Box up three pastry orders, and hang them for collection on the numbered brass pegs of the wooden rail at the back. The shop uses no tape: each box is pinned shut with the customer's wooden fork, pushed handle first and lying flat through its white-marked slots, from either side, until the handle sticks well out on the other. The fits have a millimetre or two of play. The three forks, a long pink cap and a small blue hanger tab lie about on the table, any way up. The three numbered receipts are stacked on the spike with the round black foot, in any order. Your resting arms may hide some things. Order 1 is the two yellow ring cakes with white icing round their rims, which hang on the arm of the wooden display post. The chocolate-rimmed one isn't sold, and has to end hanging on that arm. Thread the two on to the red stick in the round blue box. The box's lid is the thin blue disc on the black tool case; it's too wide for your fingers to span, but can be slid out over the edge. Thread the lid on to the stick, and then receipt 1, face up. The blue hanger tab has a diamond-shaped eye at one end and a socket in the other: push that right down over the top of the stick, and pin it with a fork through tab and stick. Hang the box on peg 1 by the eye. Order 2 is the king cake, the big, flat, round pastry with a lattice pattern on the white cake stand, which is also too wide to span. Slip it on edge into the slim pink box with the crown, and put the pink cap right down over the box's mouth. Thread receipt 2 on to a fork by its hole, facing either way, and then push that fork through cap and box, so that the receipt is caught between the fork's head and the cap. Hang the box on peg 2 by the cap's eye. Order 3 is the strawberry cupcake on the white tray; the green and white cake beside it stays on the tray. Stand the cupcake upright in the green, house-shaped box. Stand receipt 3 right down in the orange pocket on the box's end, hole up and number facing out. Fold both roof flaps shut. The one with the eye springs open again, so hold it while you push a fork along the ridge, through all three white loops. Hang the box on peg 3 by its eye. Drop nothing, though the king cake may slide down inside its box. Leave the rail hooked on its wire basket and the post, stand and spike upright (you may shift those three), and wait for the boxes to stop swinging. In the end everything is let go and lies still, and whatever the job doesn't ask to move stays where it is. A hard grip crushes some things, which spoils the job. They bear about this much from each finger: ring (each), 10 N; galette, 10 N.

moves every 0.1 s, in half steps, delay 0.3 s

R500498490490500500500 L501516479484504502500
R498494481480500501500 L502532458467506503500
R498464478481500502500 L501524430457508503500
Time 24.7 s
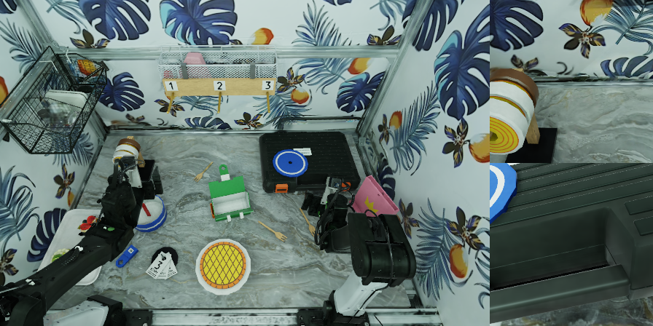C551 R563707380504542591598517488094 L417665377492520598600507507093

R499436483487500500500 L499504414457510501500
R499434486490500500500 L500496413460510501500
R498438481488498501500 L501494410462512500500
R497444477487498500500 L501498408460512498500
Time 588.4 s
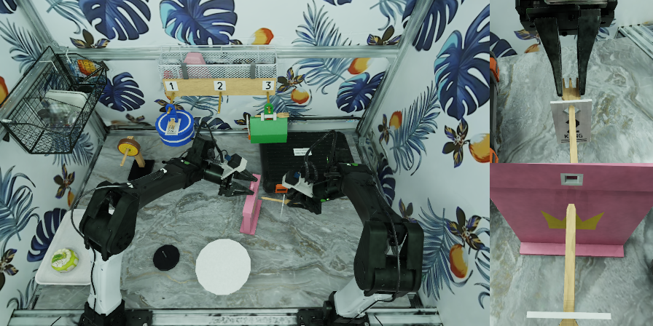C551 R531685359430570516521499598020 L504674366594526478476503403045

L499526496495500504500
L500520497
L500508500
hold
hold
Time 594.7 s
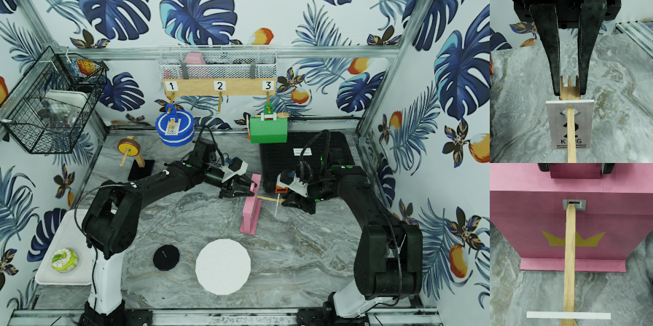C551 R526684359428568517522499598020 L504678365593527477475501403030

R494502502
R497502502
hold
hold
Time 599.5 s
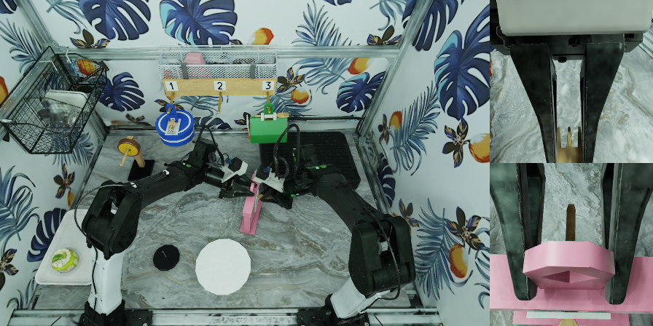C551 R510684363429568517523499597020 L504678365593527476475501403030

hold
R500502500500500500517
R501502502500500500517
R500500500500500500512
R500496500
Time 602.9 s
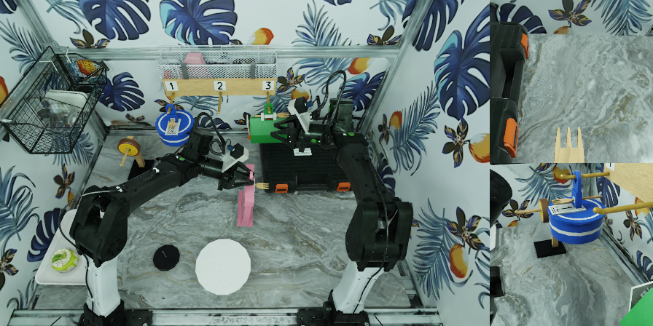C551 R517640395407517532533498595035 L502670371593536495497494400030

R507480512507500505500 L497346522532494467500
R506484508505500503500 L500354516531498468500
R506488508 L499356511529500469500
R508486514504502505500 L489358519529484469500
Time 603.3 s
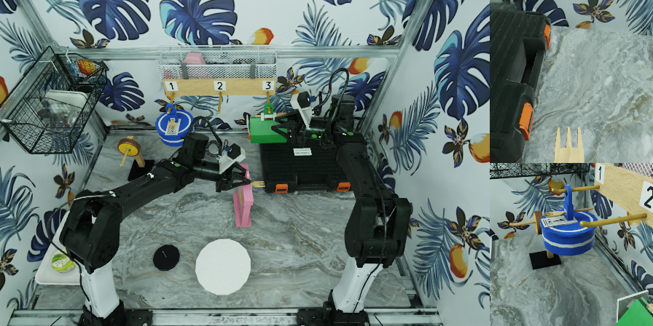C551 R518637398406512533533499594035 L500670372592538506510493401030

R509482521505502506500 L481362528529470472500
R508490519502502506500 L474382535528456478500
R505496516 L470410546522448483500
R503500510 L470432552516442485500
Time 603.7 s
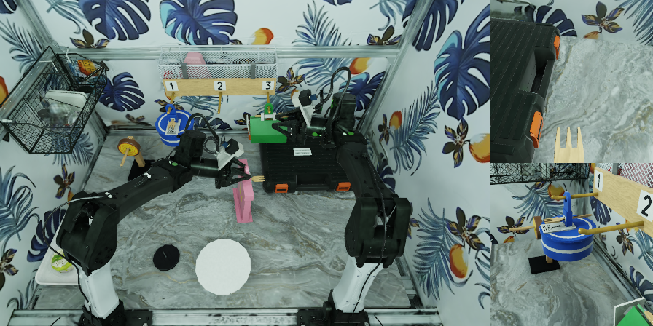C551 R518636399406510534534498594035 L498662374593533514516496401030

R502500506 L469436555514440486500
R504500505 L467428554517438486500
R502500503 L470414552522438485500
R502500503 L471392551526440482500
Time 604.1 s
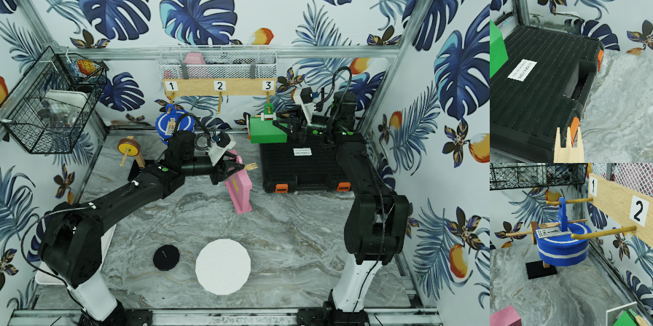C551 R519635401406508534534499594035 L491661380584535541545497411030

R502500503 L470378552528438478500
R502502503 L469400555526438482500
R502502503 L470424559522438485500
L469426558522436485500
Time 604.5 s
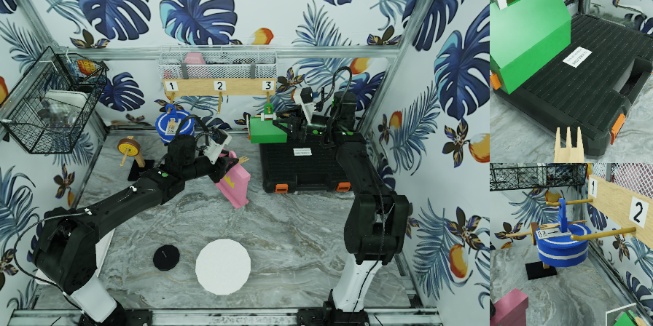C551 R519635401406508534534499594035 L487660385571537560565499424030

L466426557522436485500
L466424557522434485500
L466428557520434487500
L465436556517434486500
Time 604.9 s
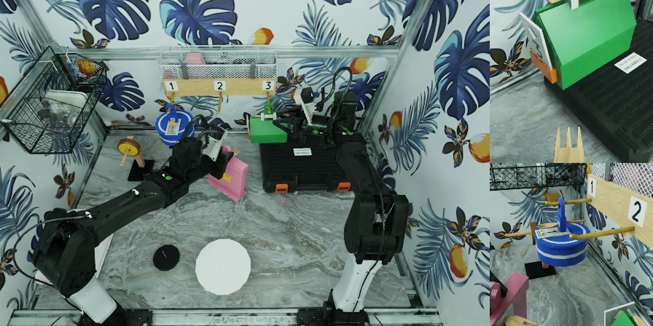C551 R519635401406508534534499594035 L482659391550537578584502445030

L463444553516434488500
L466444550517436489500
L470444549517440489500
L484442548517454489500
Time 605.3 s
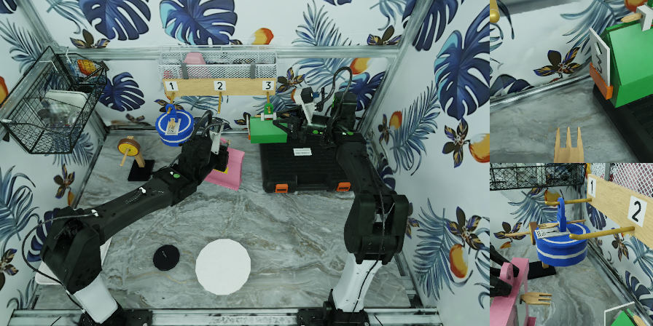C551 R519635401406508534534499594035 L478656397526535590596504471030

L495442545516468488500
L502446542516480488500
L505452532516486488500
L505458529516490488500
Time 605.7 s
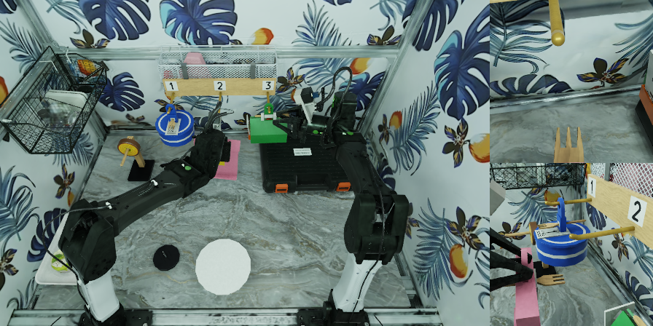C551 R519635401406508534534499594035 L475653404505534594600506493030

L505460529516490488500
L505458532516492488500
L503454533516492488500
L501452530516492488500
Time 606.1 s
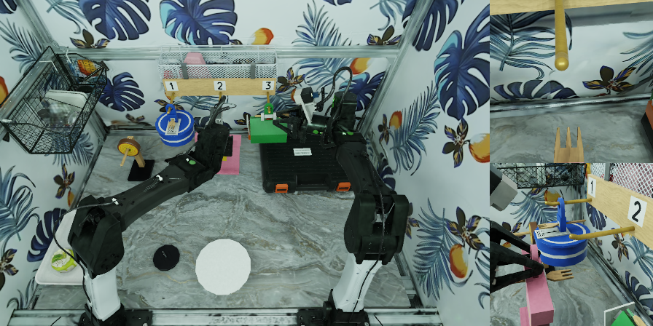C551 R519635401406508534534499594035 L476653406503534594600506494030

L498452530516492488500
L497454528517492486500
L499456524516492488500
L500458523517492489500
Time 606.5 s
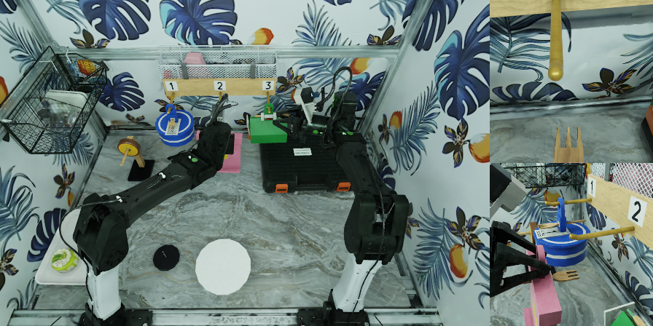C551 R519635401406508534534499594035 L477653408503533594600505495030

L502456522517494489500
L501454520516494488500
L501454520517494486500
L501452520517494486500
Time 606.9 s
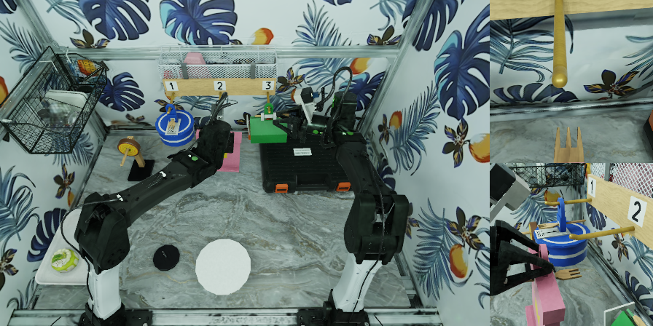C551 R519635401406508534534499594035 L476653409502534594600506495030

L500458516517494489500
L499466511513494490500
L499476508509496493500
L501486504506498495500
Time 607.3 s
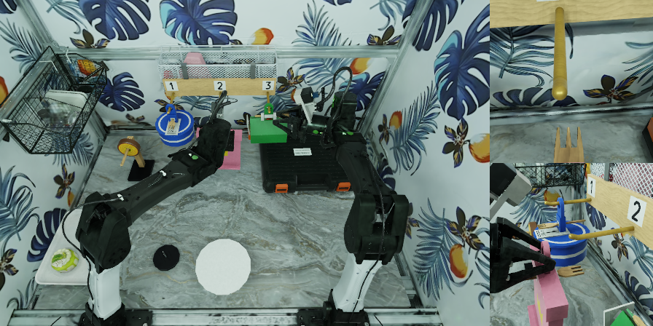C551 R519635401406508534534499594035 L476650410502531595600504497030

L501494502
hold
L502506499
L502508499
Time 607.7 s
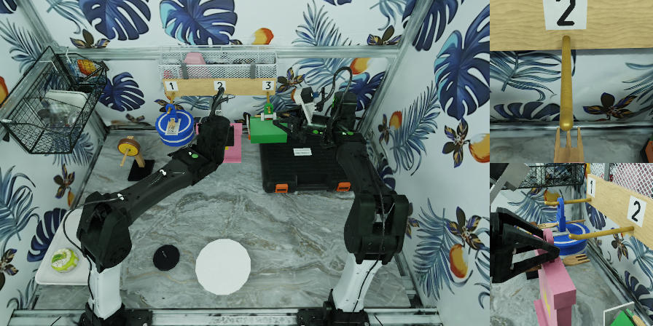C551 R519635401406508534534499594035 L476647411501526597600500499030

L502506499
L502506499
L502506499
L502506499
L502506499
L502506499
L502506503
L502508509
L501506514
L499500521
L499490524
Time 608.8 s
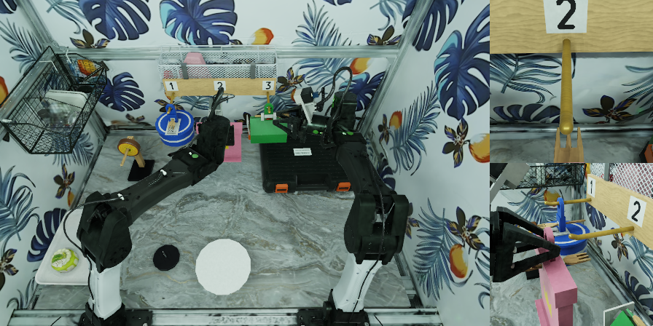C551 R519635401406508534534499594035 L476648412501526597600500499030

L499484524
L502484522
L503488520
L504492518
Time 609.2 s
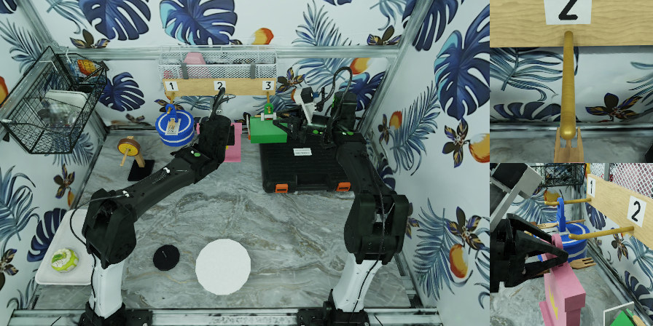C551 R519635401406508534534499594035 L476649415500526596600500500030

L504496518
L504496518
L502496519
L501498517
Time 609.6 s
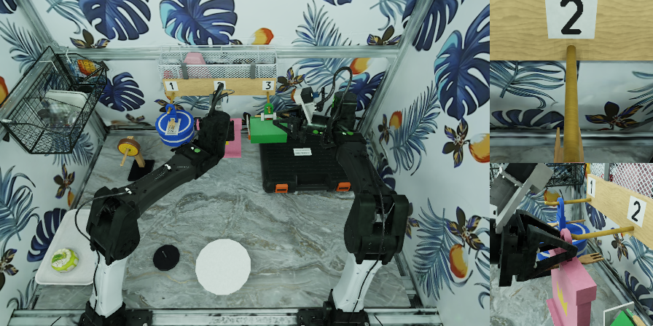C551 R519635401406508534534499594035 L476648418500526597600499500030

L501498512
L501498507
hold
hold
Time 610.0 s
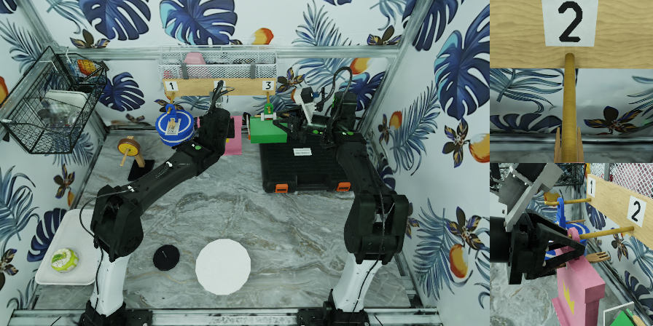C551 R519635401406508534534499594035 L476648421500525597600499500030

hold
L501500507498504504500
L503502510498504504500
L502502516
